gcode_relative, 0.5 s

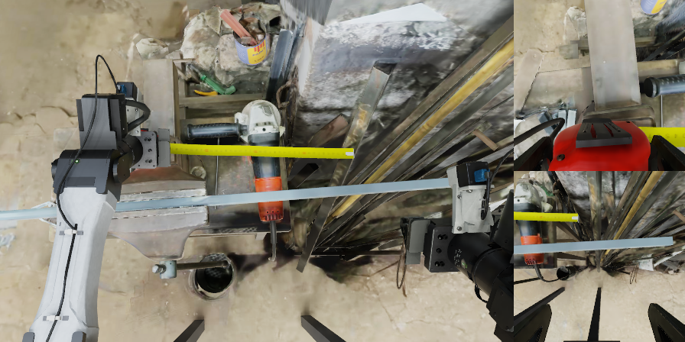R 283 -275 301, 48 1 -88, -1 -100 -2, 92. L 481 209 159, 46 -3 -89, -6 -100 0, 92. Camera 232 13 896, 24 -4 -97, -5 -100 2

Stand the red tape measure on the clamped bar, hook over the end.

T2 G91 G1 X2.7 Y-0.6 Z3.9 A0.0 B-0.5 C0.0 S91.2
